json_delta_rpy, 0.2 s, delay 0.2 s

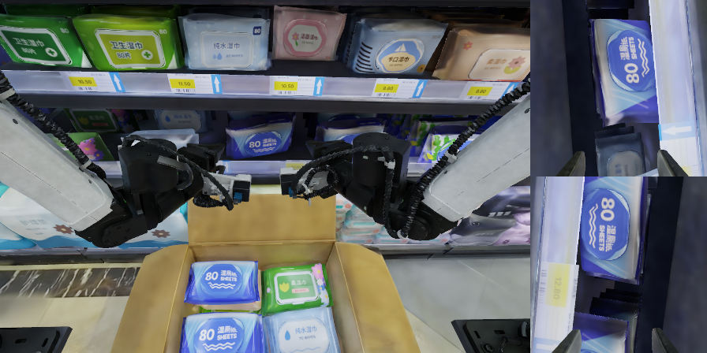R 339 -106 96, 89 40 -22, 20 9 97, 50. L 335 91 92, 87 -45 -20, -17 10 -98, 51. Camera -73 2 431, 72 -2 -70, -2 -100 1

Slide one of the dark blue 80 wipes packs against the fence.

{"right": {"position": {"x": 0.5, "y": -0.2, "z": 0.3}}, "left": {"position": {"x": -0.3, "y": 0.3, "z": -0.5}, "grip": 0.53}}
